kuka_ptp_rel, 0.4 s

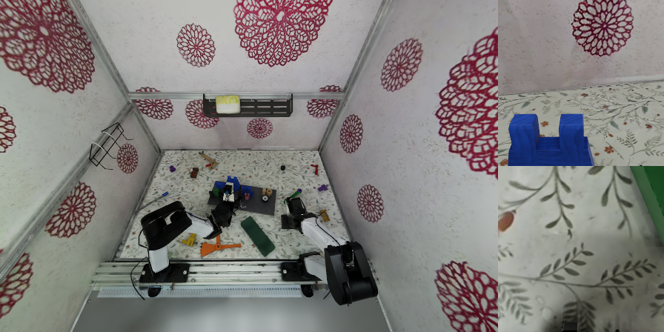R joints 10 68 24 -26 -2 9, 223 -263 16, 35 7 -93, 4 -100 -6, 35. L joints -55 109 40 71 -46 0, 348 11 160, 98 -19 -1, -19 -98 -1, 61. Camera -118 -61 887, 64 -1 -77, -1 -100 0

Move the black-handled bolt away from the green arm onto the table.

R: PTP_REL {A1 -0.04, A2 0.03, A3 0.10, A4 0.17, A5 0.23, A6 0.37}
R: GRIP(0.0)
L: GRIP(59.8)
